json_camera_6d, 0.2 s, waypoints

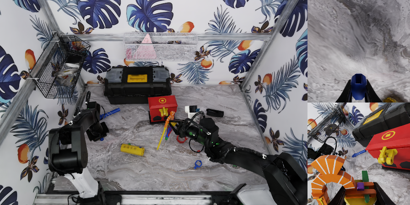R 91 93 814, -75 -36 55, 59 1 81, 41. L -288 193 936, -3 57 82, 85 -42 32, 20. Camera 900, 0 -63 -78
{"right": {"position": [0.091, 0.093, 0.814], "rotation": [0.292, -0.934, -0.205, 0.588, 0.006, 0.809], "gripper": 0.041}, "left": {"position": [-0.288, 0.193, 0.936], "rotation": [-0.527, -0.709, 0.468, 0.849, -0.421, 0.318], "gripper": 0.020}}

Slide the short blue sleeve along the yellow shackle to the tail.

{"right": {"position": [0.087, 0.086, 0.809], "rotation": [0.284, -0.934, -0.215, 0.580, -0.011, 0.815], "gripper": 0.000}, "left": {"position": [-0.215, 0.170, 0.922], "rotation": [-0.285, -0.892, 0.351, 0.958, -0.254, 0.131], "gripper": 0.000}}
